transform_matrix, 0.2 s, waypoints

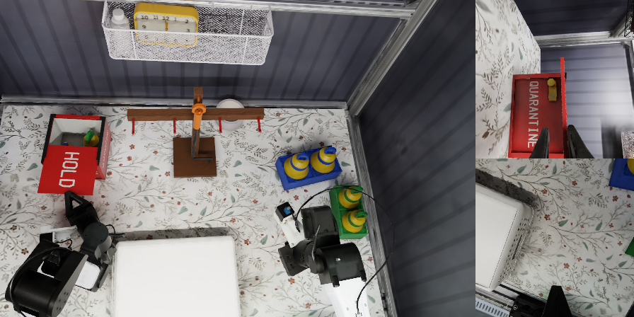R 222 -255 219, 30 15 -94, 41 -91 -1, 0. L 404 288 97, 83 55 -7, 10 -2 99, 21. Camera 2 -2 1205, 42 -13 -90, -6 -99 12
right matrix: 0.859 0.414 0.301 0.222 0.387 -0.910 0.149 -0.255 0.336 -0.012 -0.942 0.219; gripper: 0.000
left matrix: -0.544 0.100 0.833 0.404 0.836 -0.017 0.548 0.288 0.069 0.995 -0.075 0.097; gripper: 0.021

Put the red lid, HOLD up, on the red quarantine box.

right matrix: 0.859 0.415 0.301 0.222 0.387 -0.910 0.150 -0.255 0.336 -0.012 -0.942 0.219
left matrix: -0.538 0.158 0.828 0.374 0.839 0.000 0.544 0.276 0.085 0.987 -0.133 0.108; gripper: 0.022
